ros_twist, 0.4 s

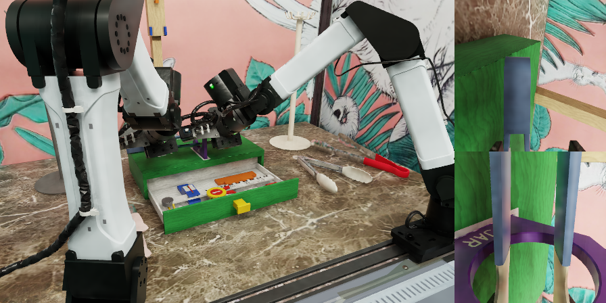R 448 -8 113, 84 5 -54, 54 2 84, 39. L 426 155 136, 88 -1 -48, 48 10 87, 47. Camera -320 291 410, 84 -37 -38, -40 -91 0

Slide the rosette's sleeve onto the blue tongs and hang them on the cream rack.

right_twist: {linear: {x: 0.005, y: -0.002, z: 0.002}, angular: {x: 0.00, y: -0.01, z: 0.00}}
right_gripper: {position: 0.000}
left_twist: {linear: {x: -0.040, y: -0.002, z: 0.024}, angular: {x: 0.00, y: 0.00, z: 0.00}}
left_gripper: {position: 0.047}
